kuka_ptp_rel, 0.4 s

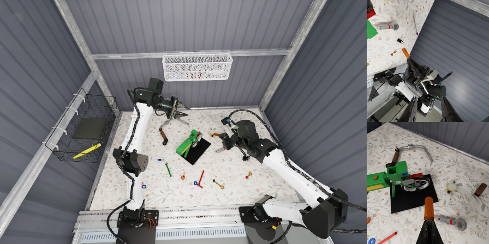R joints 26 70 61 -29 -6 -5, 325 -129 234, 66 43 -62, 55 -84 0, 5. L joints -16 121 144 -80 60 -64, 387 46 365, 4 -90 -43, 47 -36 81, 32. Camera -118 74 898, 64 -1 -77, -3 -100 -1

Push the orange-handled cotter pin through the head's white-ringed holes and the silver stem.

R: PTP_REL {A1 1.94, A2 -0.21, A3 0.08, A4 9.08, A5 -3.25, A6 -2.23}
R: GRIP(0.0)
L: PTP_REL {A1 0.00, A2 -0.07, A3 0.11, A4 0.17, A5 0.04, A6 0.34}
L: GRIP(31.1)
